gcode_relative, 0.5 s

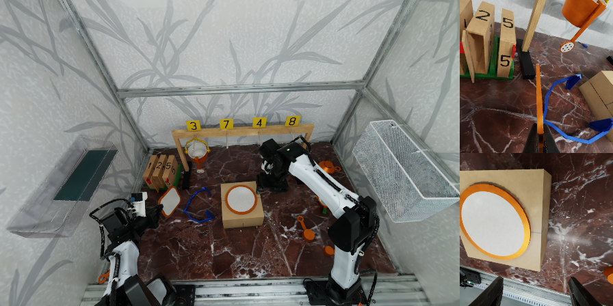R 321 -82 181, -3 23 -97, 6 -97 -23, 63. L 293 360 133, 83 -37 -43, -21 -90 37, 5. Camera -54 50 869, 65 1 -76, -2 -100 -3

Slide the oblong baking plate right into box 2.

T1 G91 G1 X0.0 Y0.0 Z0.0 A0.0 B0.0 C0.0 S64.0
T2 G91 G1 X-4.4 Y32.9 Z-23.2 A5.7 B-7.5 C4.6 S0.0
